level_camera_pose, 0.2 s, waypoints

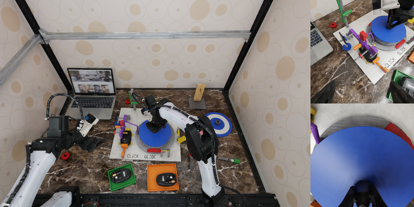R 0 805 487, -10 99 10, 74 1 67, 27. L -277 689 390, 51 67 54, 73 0 -68, 90. Camera 879, 0 76 65, 100 0 0
R500701372490599510574501567027 L431672348551567554573500432090

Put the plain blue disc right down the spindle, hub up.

R500706372493599508574500567000
